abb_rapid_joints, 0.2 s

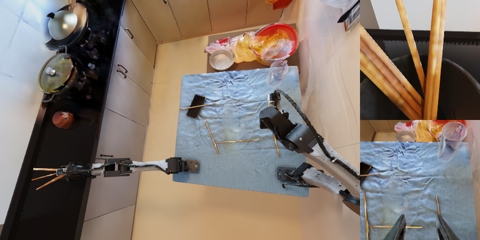R joints 47 69 72 -56 23 35, 256 -133 262, 66 13 -74, 11 -99 -8, 42. L joints 98 153 126 16 0 0, -105 1042 150, -14 98 -17, 99 14 0, 77. Camera 2 4 1060, 25 30 -92, 8 -95 -29
T_ROB_R: MoveAbsJ [47.0,68.8,71.9,-56.1,23.2,34.8], vmax, fine, tool0;
T_ROB_R: g_MoveTo 41.8;
T_ROB_L: MoveAbsJ [98.2,152.7,126.3,16.5,0.1,0.2], vmax, fine, tool0;
T_ROB_L: g_MoveTo 76.6;

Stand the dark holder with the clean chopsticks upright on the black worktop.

T_ROB_R: MoveAbsJ [50.2,74.8,72.3,-53.5,23.3,38.1], vmax, fine, tool0;
T_ROB_R: g_MoveTo 42.0;
T_ROB_L: MoveAbsJ [100.3,152.1,128.4,16.3,0.1,0.1], vmax, fine, tool0;
T_ROB_L: g_MoveTo 35.5;
